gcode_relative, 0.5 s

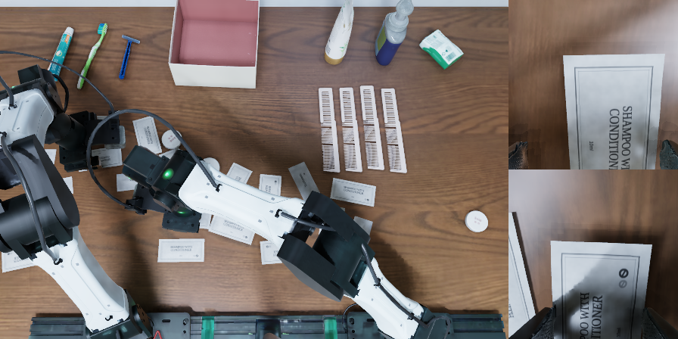R 226 168 38, -1 12 -99, 99 -11 -3, 46. L 369 373 18, 4 -16 -99, -99 -17 -1, 69. Camera 30 35 891, 32 -1 -95, 0 -100 1

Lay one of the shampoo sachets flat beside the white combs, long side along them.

T1 G91 G1 X38.1 Y-53.5 Z-2.0 A-1.3 B0.4 C-16.8 S40.9
T2 G91 G1 X-0.4 Y-0.6 Z-0.1 A0.0 B0.0 C0.0 S67.9
